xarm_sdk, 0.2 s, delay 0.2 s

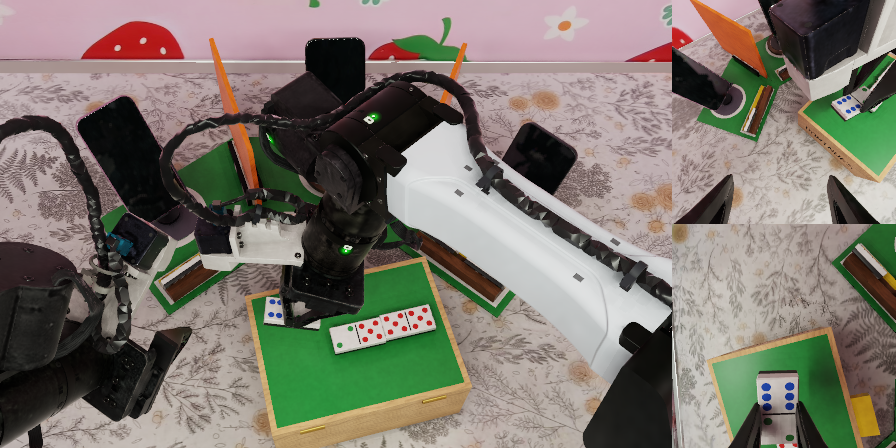R 289 46 158, -16 37 -91, 98 -3 -18, 26. L 252 172 211, 64 -32 -70, -53 -84 -11, 68. Camera 6 7 759, 53 0 -85, 0 -100 0
right.set_servo_cartesian([288.8, 45.7, 157.6, -168.6, -21.1, 84.2])
right.set_gripper_position(231)
left.set_servo_cartesian([252.0, 171.9, 210.5, -170.9, -45.1, -38.9])
left.set_gripper_position(606)

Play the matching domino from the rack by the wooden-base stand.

right.set_servo_cartesian([281.1, 48.7, 138.6, -176.2, -14.8, 95.4])
right.set_gripper_position(136)
left.set_servo_cartesian([233.3, 205.1, 213.3, -179.4, -35.8, -40.1])
left.set_gripper_position(608)
